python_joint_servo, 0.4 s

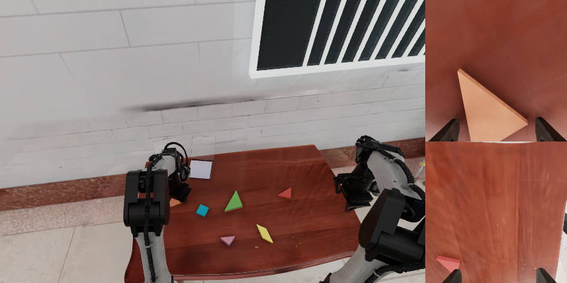R joints -25 101 85 -75 0 63, 289 -365 134, -1 1 -100, -100 -4 1, 66. L joints 2 119 81 -53 0 24, 377 241 14, 0 0 -100, -38 -92 0, 70. Camera -93 75 824, 70 1 -71, -1 -100 -2
right.servo_j([-0.433, 1.758, 1.487, -1.309, 0.000, 1.093])
right.gripper.move(0.066)
left.servo_j([0.027, 2.069, 1.422, -0.927, -0.002, 0.422])
left.gripper.move(0.070)

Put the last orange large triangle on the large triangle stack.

right.gripper.move(0.067)
left.servo_j([0.028, 2.068, 1.421, -0.927, -0.002, 0.414])
left.gripper.move(0.048)
